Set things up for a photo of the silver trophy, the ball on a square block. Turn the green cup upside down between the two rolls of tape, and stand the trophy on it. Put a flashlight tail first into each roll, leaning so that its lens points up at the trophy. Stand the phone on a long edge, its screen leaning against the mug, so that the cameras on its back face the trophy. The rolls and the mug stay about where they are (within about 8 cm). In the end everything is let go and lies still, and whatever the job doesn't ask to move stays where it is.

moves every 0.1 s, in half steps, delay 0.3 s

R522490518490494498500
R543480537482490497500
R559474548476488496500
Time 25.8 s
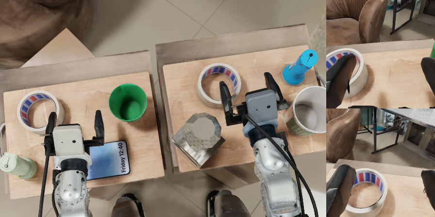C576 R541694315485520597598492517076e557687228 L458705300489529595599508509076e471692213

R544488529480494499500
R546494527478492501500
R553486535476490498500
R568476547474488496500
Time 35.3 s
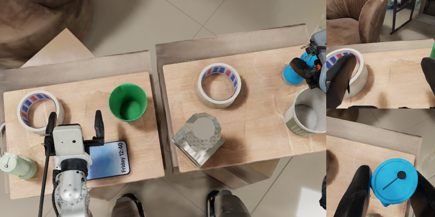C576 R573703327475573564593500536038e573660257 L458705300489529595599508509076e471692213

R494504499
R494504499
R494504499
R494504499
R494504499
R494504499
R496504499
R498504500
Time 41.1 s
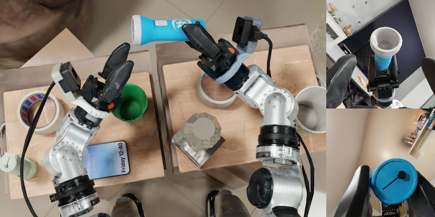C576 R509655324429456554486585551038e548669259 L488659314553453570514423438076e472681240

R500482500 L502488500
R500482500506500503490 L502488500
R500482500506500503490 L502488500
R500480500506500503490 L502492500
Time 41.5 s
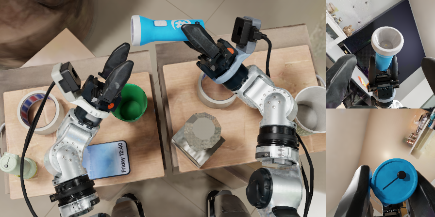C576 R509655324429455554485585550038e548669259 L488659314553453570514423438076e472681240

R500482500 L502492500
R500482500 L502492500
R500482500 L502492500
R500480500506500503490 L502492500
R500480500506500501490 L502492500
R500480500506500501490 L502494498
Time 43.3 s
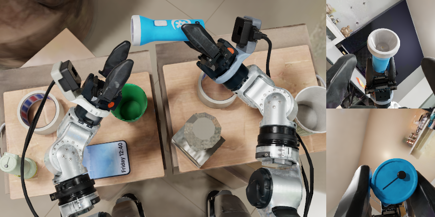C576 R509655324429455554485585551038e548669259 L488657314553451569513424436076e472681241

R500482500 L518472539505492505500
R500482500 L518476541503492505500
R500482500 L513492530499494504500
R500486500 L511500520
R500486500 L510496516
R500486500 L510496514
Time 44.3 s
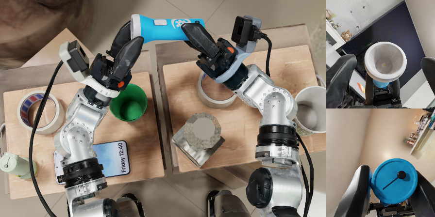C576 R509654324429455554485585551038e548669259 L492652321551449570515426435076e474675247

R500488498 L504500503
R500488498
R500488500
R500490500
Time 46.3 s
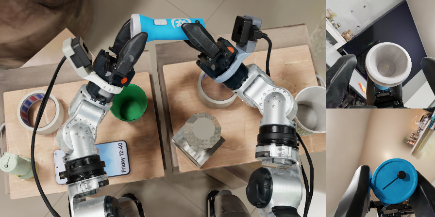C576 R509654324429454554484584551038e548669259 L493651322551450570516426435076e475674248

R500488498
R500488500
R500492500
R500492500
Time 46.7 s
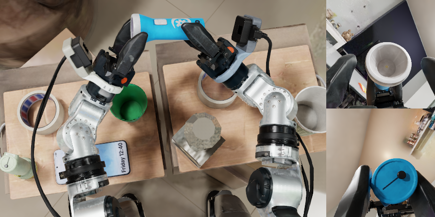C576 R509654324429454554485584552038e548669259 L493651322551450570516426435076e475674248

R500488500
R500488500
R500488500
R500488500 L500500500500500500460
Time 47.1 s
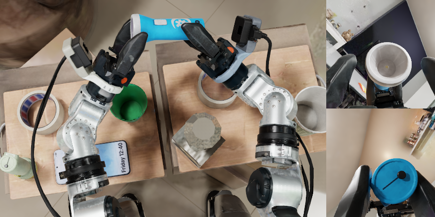C576 R509654324429454554484584551038e548669259 L493651322551450570516426435076e475674248

R500488500 L500500500500500500460
R502490498 L500500500500500500460
R502494500 L500500500500502500460
R502494500 L500502500500502500460
R500496500 L500504500498500500460
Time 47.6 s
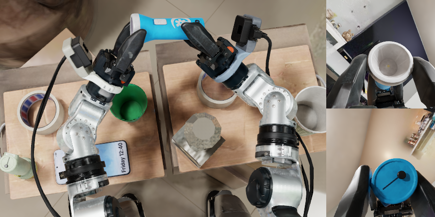C576 R508654324429454553484584552038e548669259 L493651322551450570517426435048e475674248

R500496500
R500496500
L500504500
L498504500
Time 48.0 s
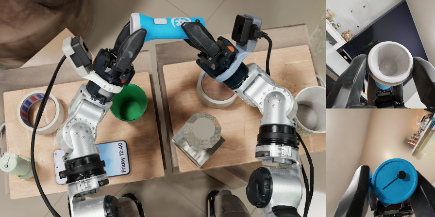C576 R509653324429454553484584552038e548669259 L493651322551450570516426435048e475674248

L498504502
L500504502
L500504502
L500504500
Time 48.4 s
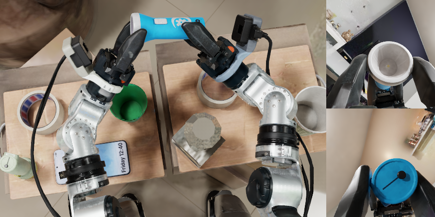C576 R509653324429453553484584552038e548669259 L493651322551450570517426435048e475674248

L500504500
L500504500
L500506500
L500506502
L500506502
L500506500
L500506500
L500504500
L500506500
L500506500
L500506500
L500506500
L500506500
L500506500
L500506500
L500506502
L500506500
R502500500500500500539 L500506500
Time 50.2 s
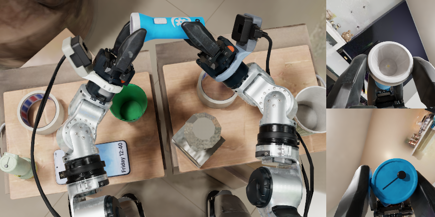C576 R508653324429453553484584552038e548669260 L493651322551450570517426435048e475674248

R502498500500500500539
R500500498500500500532
R500502498498500500512 L498496500
R500504498 L498496500
R498510498 L500496500
R498510498 L498496500
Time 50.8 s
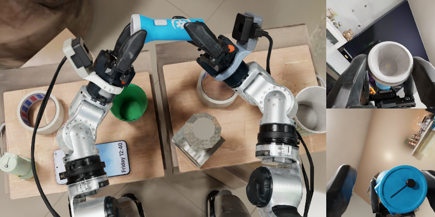C576 R509652324429453553484583553074e548668260 L493652322551451571516425436048e475674247

R498510498 L498496500
R519524483 L498496500
R542538466 L500496500
R538532465 L498496500
R533522469 L486508496500498516490
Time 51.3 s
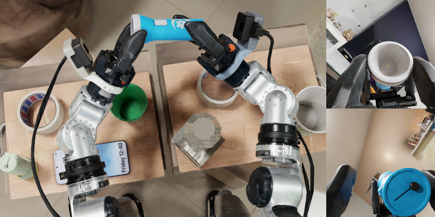C576 R509652324429453553485583554075e548669259 L493652322551451571516425436048e475674247

R535522471 L473520492497496532490
R530524476 L467528489495496544490
R521516481 L469530489495496546490
R512510490 L470532487495496546490
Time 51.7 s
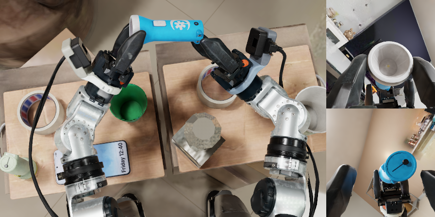C576 R516657319429453553484583553075e551674255 L492653322553454571521425437048e473674247

R507510493 L468532487493494545490
R505510497 L468530487493494545490
R504512499 L465530489495494546490
R504512499 L463532488495494546490
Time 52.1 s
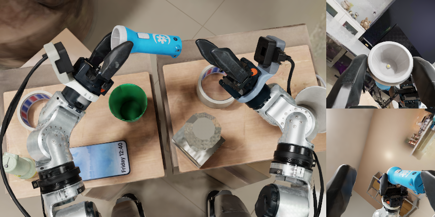C576 R519658317429452552484583554075e552676253 L486658320561470574539431440048e467674245

R504514499 L463532488495494546490
R504512499 L461530488495492546490
R504512499 L459530488495492546490
R504512499 L459530490495492546490
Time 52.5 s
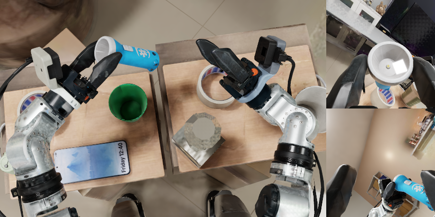C576 R519658316429452552484583554075e552676253 L480665318564494577561444444048e459673242

R504512499 L457530489495492546490
R504512499 L457530489495492546490
R504512499 L455528489495492546490
R504512499 L455528489495490546490
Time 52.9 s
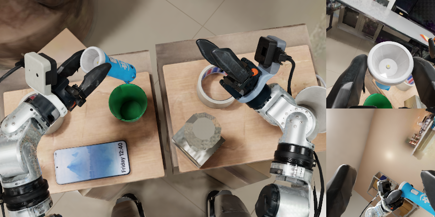C576 R519658316429452552484583554075e552676253 L473671315561515578576462448048e454672239

R502510498 L453528491495490546490
R502506500 L453528491495490546490
L451526490495490546490
L451526490495490546490
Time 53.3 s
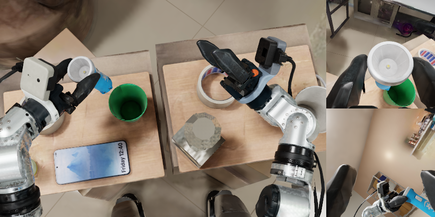C576 R519659316429453553484583553075e553676252 L467677313552534579586482451048e450670237

L449524490497490548490
L449524490497488548490
L451522490497488546490
L462510494499490532490
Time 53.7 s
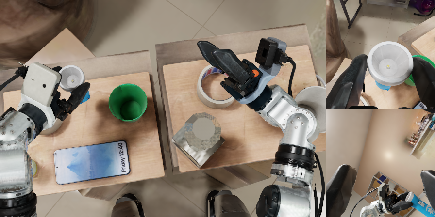C576 R519659316429453553484583553075e553676252 L462682311540548578588501453048e448669235

L464506496500492528490
L464506496500490528490
L462506496500490528490
L468500499503492523490
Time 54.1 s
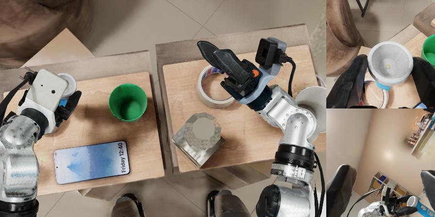C576 R519659316429453553484584553075e553676252 L457687309524560577586523455048e446668233

L468500499502490525490
L468500499501490531490
L466500497499488532490
L470494499501488533490
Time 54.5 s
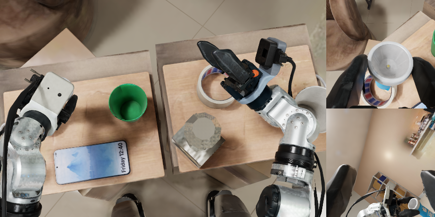C576 R519659316429453553484584553075e553676252 L455690308515564576583533455048e445667233

L474492500501488531490
L476490500502490525490
L479488503503492519490
L481486505506494511490
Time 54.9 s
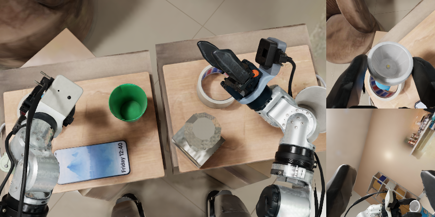C576 R519659316429453553484584553075e553676252 L453692307501568574577546456048e445667234

L481484507507494507490
L481484507508494503490
L481486505506494503490
L481484505506494503490
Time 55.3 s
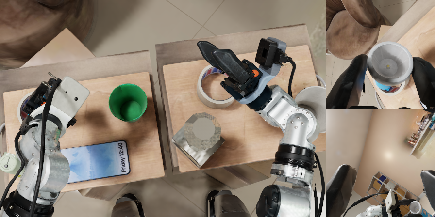C576 R519659316429453553484584553075e553676252 L452693306495568573573553456048e446666234

L481484505506494503490
L481484505508494503490
L481482507508492501490
L481482507508492501490
L479482507506492501490
L479482507506494503490
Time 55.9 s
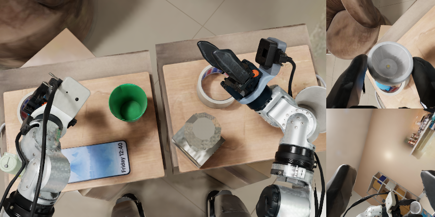C576 R519659316429453553484584553075e553676252 L453693306495569573572553456048e446666234

L479484507506494503490
L479484505506492503490
L477484507508492503490
L477484507508492503490
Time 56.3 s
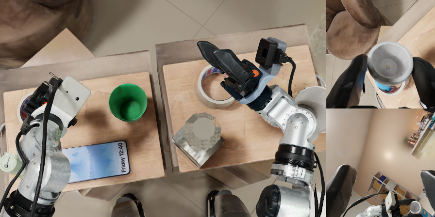C576 R519659316429453553484584552075e553676252 L453693306495568573573553456048e446666235

L479482507508494503490
L481484505508494501490
L481484505508494501490
L479482507508494501490
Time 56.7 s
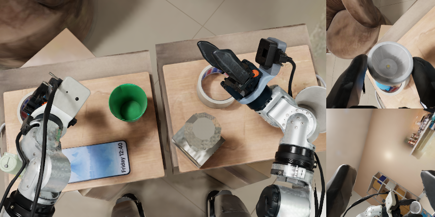C576 R519659316429453553484584552075e553676252 L452693306494569573573553456048e446666235

L481480507508494503490
L481482507506494503490
L479482507506492503490
L479484505506494503490
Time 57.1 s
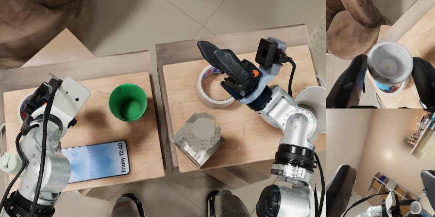C576 R519659316429453553484584552075e553676252 L453693306494568573573553456048e446666234

L477486505506492501490
L479484505506494501490
L479486505506494501490
L479504505506494503490
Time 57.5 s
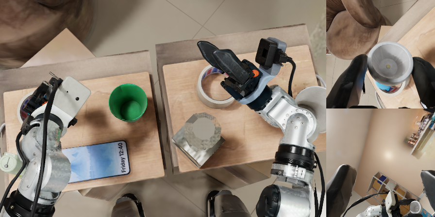C576 R519659316429453553484584552075e553676252 L453693306494568573572553456048e446666235

L475522506508492503490
L474534508508492503490
L474534508508492503490
L474512510510492504490
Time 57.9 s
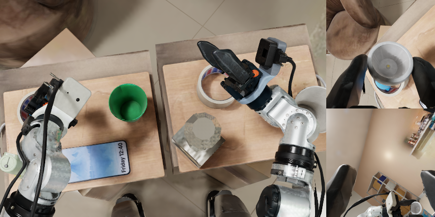C576 R519659316429453553484584552075e553676252 L453694306495569573572553455048e446667234

L472510508508492503490
L472510508508494503490
L475512506508494503490
L473510506508494503490
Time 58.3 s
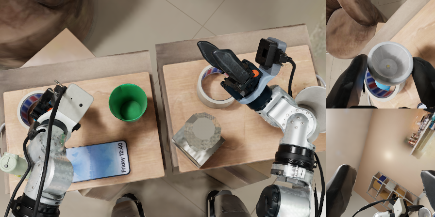C576 R519659316429453553484584552075e553676252 L452702306494568573573553456048e447671232

L473506504506494501490
L473506504504494501490
L475502502504494501490
L473502502504494501490
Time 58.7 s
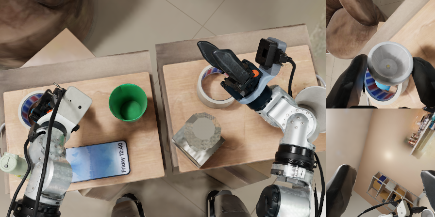C576 R519659316429453553484584552075e553676252 L451706306493567574573554458048e448672231

L471502502504496503490
L474500500504496503490
L474500498502494502490
L472500496502492502490
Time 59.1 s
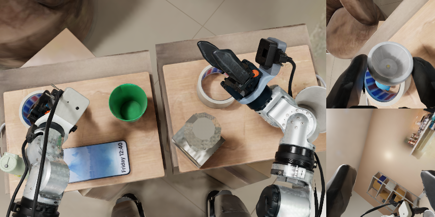C576 R519659316429453553484584552075e553676252 L450708306493567574573554458048e448673231

L472502496500492502490
L474500496500492502490
L474502496500492502490
L475502494500492502490
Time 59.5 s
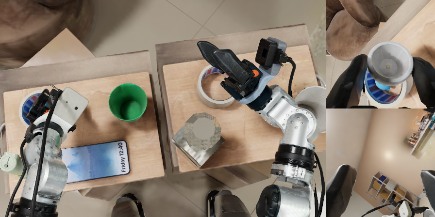C576 R519659316429453553484584552075e553676252 L449708307494565575572555458048e448673231

L476500496500492502490
L477500494500492502490
L477502494500492502490
L477500494500492502490
L477500494500492502490
L477500494500494502490
L477500494500494502490
L477500494500494502490
L477500494500492502490
L477502494500492502490
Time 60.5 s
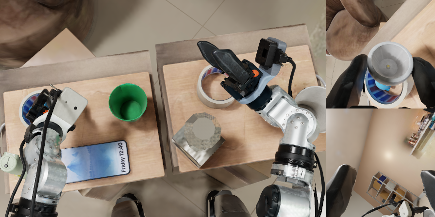C576 R519659316429453553484584552075e553676252 L449708307494565576572555458048e448673230

L480500497500494502490
L482500497500494502490
L482502497500494502490
L482500497500494502529
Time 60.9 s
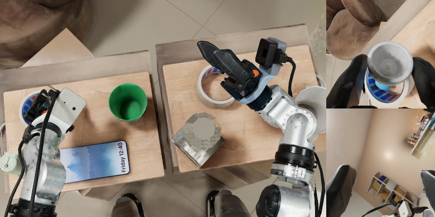C576 R519659316429453553484584552075e553676252 L448708307494565576573555459048e448673230

L484500498500494502529
L484500498500494502524
L488496502502496502505
L490494502
